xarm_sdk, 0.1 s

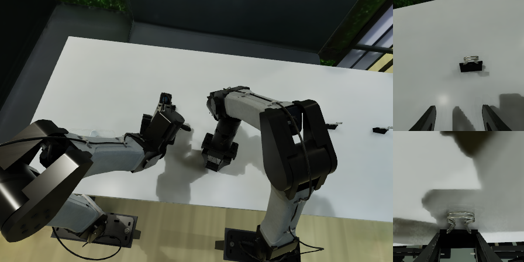R 217 -72 14, -45 10 -89, -23 -97 0, 40. L 329 110 47, 77 10 -63, 0 -99 -15, 57. Camera -14 7 712, 44 -2 -90, 12 -99 8
right.set_servo_cartesian([216.7, -72.5, 14.2, 179.8, 27.4, -13.4])
right.set_gripper_position(368)
left.set_servo_cartesian([329.3, 110.1, 47.4, -166.6, -49.5, -10.1])
left.set_gripper_position(529)

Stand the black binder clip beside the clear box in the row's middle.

right.set_servo_cartesian([216.6, -72.4, 14.2, 179.8, 27.4, -13.4])
right.set_gripper_position(264)
left.set_servo_cartesian([317.7, 93.1, 140.3, -178.7, -46.1, 0.8])
left.set_gripper_position(538)
